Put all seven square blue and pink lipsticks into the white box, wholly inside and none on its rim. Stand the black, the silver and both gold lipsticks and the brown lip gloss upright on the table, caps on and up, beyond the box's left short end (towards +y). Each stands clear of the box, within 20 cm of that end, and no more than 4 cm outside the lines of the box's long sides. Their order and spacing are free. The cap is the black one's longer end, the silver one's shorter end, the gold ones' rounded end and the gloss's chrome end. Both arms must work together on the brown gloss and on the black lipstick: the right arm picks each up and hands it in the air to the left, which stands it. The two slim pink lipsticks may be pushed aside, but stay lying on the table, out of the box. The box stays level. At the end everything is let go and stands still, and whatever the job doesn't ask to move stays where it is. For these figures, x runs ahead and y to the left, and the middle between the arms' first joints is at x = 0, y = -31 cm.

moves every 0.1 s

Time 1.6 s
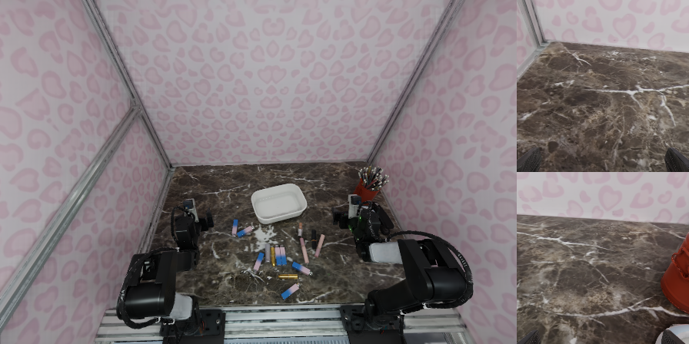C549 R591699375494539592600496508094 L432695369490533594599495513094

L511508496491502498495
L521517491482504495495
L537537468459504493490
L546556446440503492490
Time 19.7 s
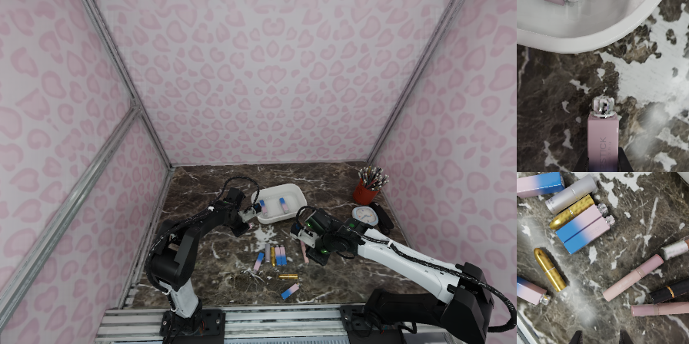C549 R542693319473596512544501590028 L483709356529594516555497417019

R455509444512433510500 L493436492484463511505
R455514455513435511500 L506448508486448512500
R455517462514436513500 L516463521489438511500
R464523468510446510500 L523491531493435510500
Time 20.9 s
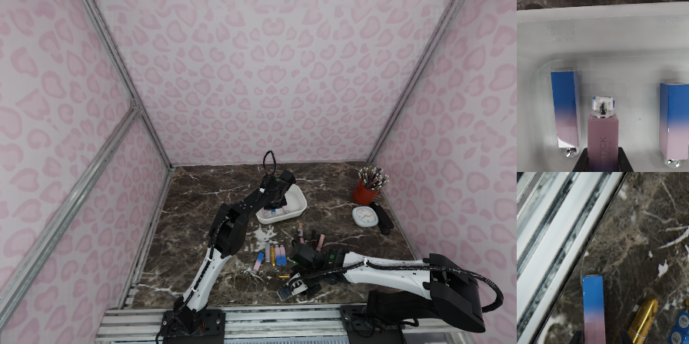C549 R528710297461591491451487586028 L513711383494596529597499525019

R494501496499496502500 L500534512505495503500
R495502496499497501500 L499522511505497502500
R497501497 L497513507504498503500
R498500498 L495507503502498504500
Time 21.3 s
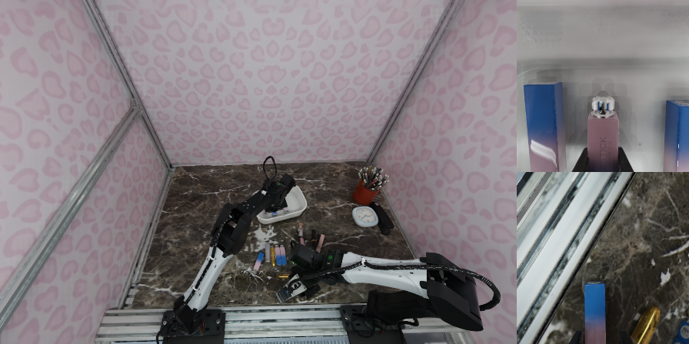C549 R526711296460591489449488585028 L514717386495595531596496527019

L494505502502498504500
L494505501501499504500
L493505501501499505500
L494505500501499504500
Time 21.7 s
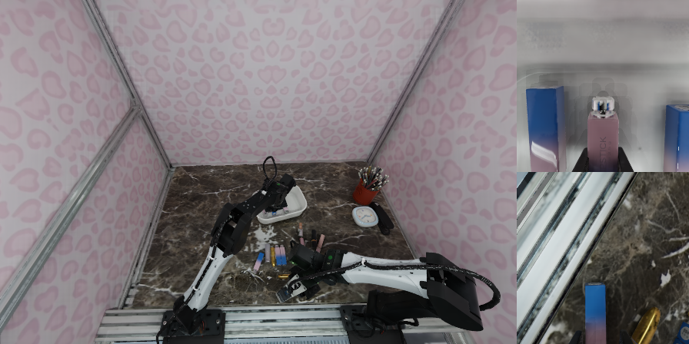C549 R526711296460591489449488585028 L513718387493594533596497528019

L495505499500499504500
L497503498
L499502498
hold
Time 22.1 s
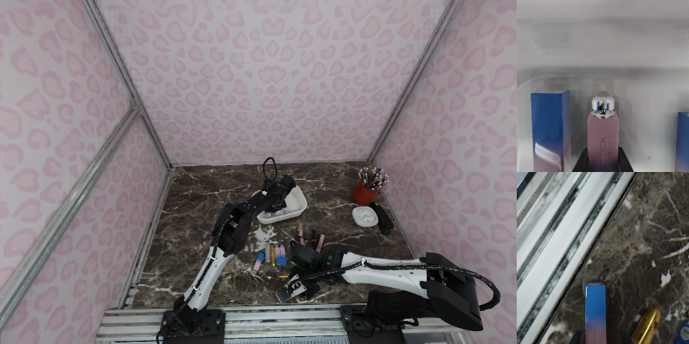C549 R526711296460591489449488585028 L512719387490594533596500529019

L501498499
L501498499
hold
hold
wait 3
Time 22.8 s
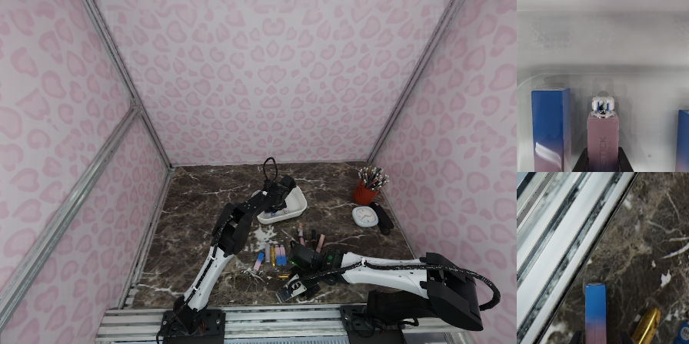C549 R526711296460591489449488585028 L512719386490594533596500529019

L501499501
hold
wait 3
R501506501499499497500 L501500500500501499514
R501513500498499495500 L501500501500501499510
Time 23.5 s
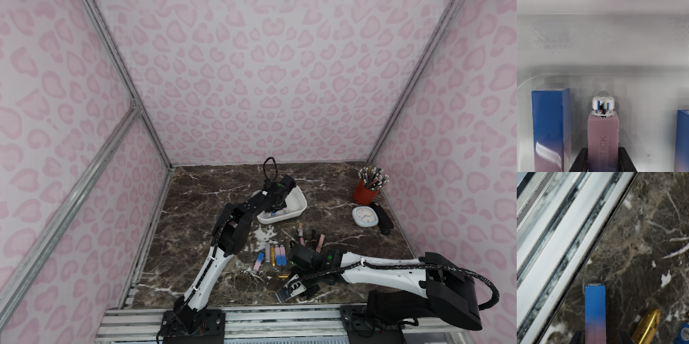C549 R526712296461591488449489585028 L512718386490594533596500529026

R502517500497499493500 L500489499500501499506
R503518499497499493500 L499479497499501500500
R501514501498499494500 L499466498
R501512501498499495500 L499456498
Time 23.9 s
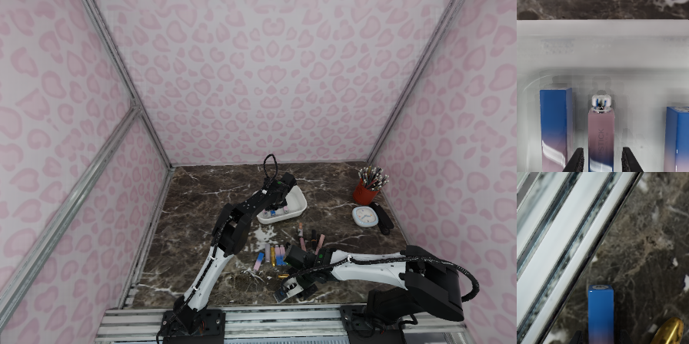C549 R527717295468594484448496585028 L513713387491594533596499529029

R501509501498499497500 L495456494498507498500
R502507501499499497500 L490459489496513497500
R501504501 L476462480496525495500
R501502501 L464461475497535491500
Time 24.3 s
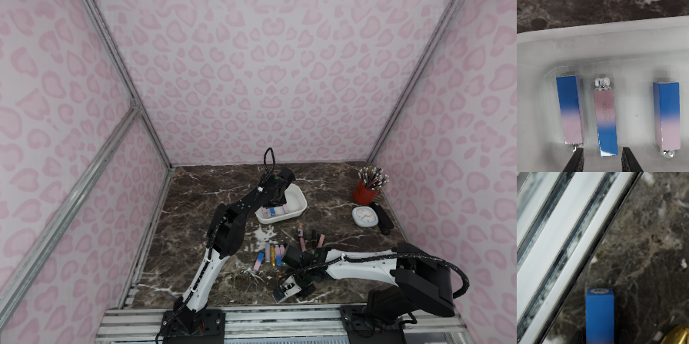C549 R526719295471594483448499585028 L510706382496596528599499516029

R501501501 L446462470499539490500
R502501500 L441461472502540487500
R502501501 L440465468505540487500
R502501501 L440469464507539487500
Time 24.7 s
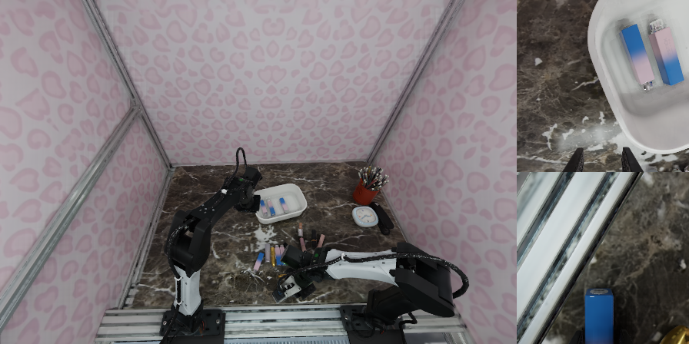C549 R526719296471594483447499585028 L486696369513597522598490485029

R502501501 L437474465509528489500
L434477467510517491500
L450480475510515493500
L466484482510516494500
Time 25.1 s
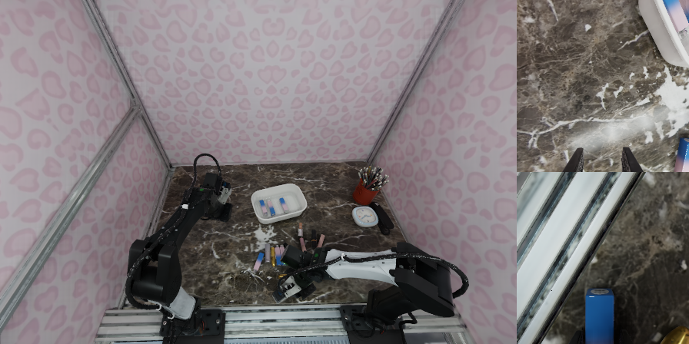C549 R526719296471594483446498584028 L463690359522594526595485472029

L488489490508515495500
L499495492505512496500
L504496496504508497500
L503496497503505497500
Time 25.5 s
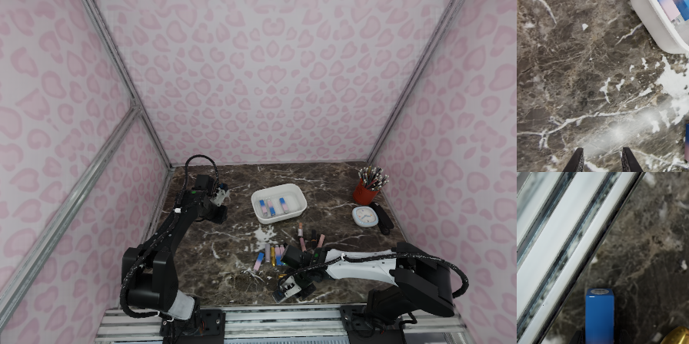C549 R526719296471594483446498584028 L461689357526593527592485463029

L502496498503504497500
L502496498503503497500
L501496499503502498500
L501496501
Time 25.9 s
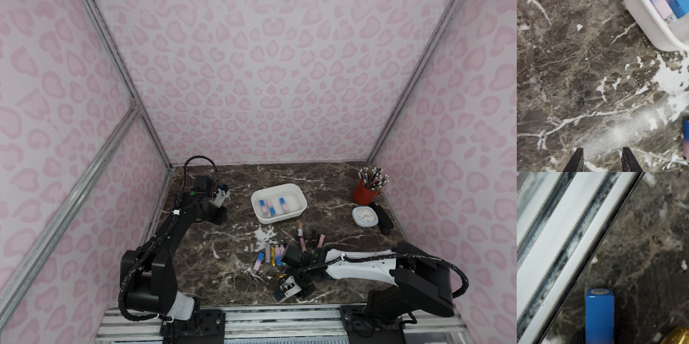C549 R526719296471594483446498584028 L462689356529592528590484460029

L500498502
hold
hold
hold
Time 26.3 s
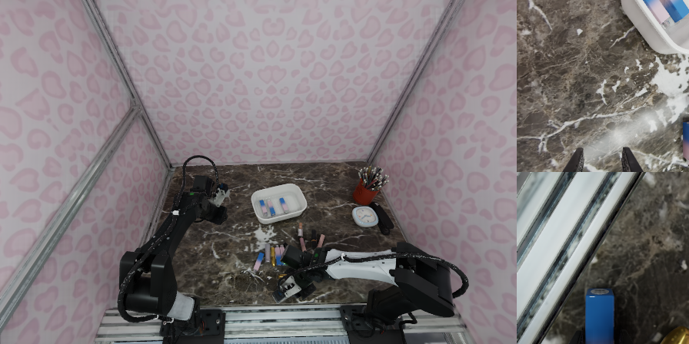C549 R526719296471594483446498584028 L462688357530591529590484459029

hold
R500501500500500500495
R500501500500500500495
R500501499500500500490
R500500499500500500490
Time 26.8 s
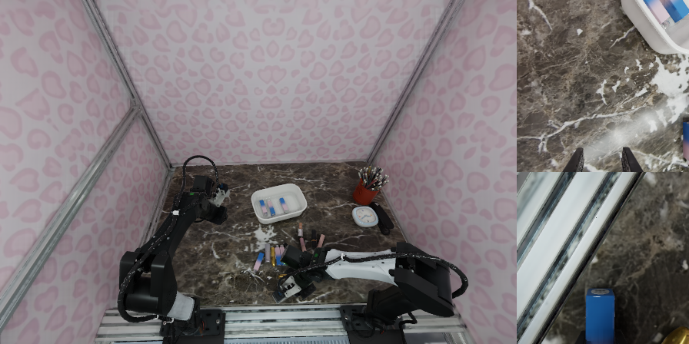C549 R526719295471594483446499584020 L462688357530591529590484459029

R501500500500500500490
R501500500500500500490
R501500500500500500495
R501500499500500500495
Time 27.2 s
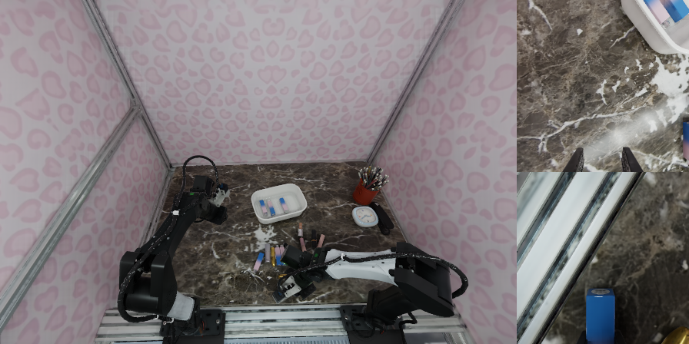C549 R526719295471594483446499584019 L462688357530591529590484459029

R501500499500500500495
R501500500500500500505
R503487500499501499500
R505474499499502498500
R511461516498522493500
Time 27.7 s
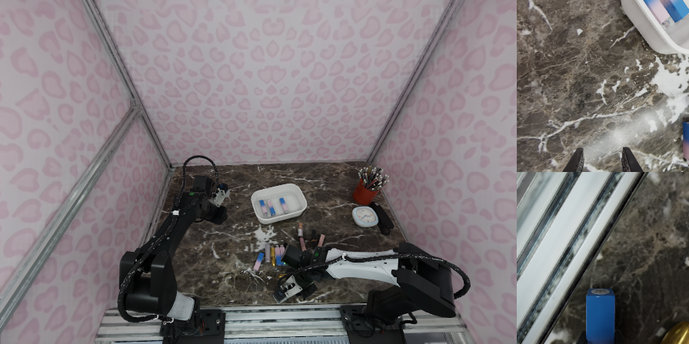C549 R528717295473595483448500585019 L462688357530591529590484459029

R516452534498541490500
R517455555498557490500 L510502494502505499500
R518461564498563492500 L519504489506509498500
R515469572499562495500 L540502484515519495500
